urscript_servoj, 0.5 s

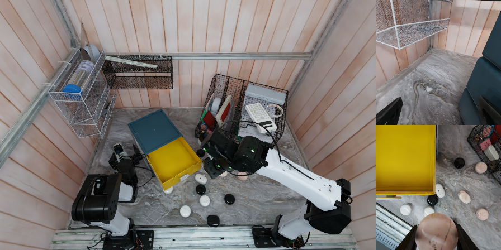R joints 60 89 99 -75 12 26, 206 -25 259, 38 26 -89, 53 -85 -2, 48. L joints 0 91 13 69 -23 -9, 363 370 110, 91 38 -15, 40 -92 7, 97. Camera -111 66 888, 63 -1 -78, -2 -100 0
servoj([1.0414, 1.5545, 1.7305, -1.3099, 0.2143, 0.4472]) # right
rq_move(129) # right
servoj([-0.0077, 1.5899, 0.2275, 1.2059, -0.3947, -0.1495]) # left
rq_move(0) # left

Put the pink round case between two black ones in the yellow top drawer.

servoj([1.1013, 1.8569, 2.1120, -1.4089, 0.2479, 0.5243]) # right
rq_move(141) # right
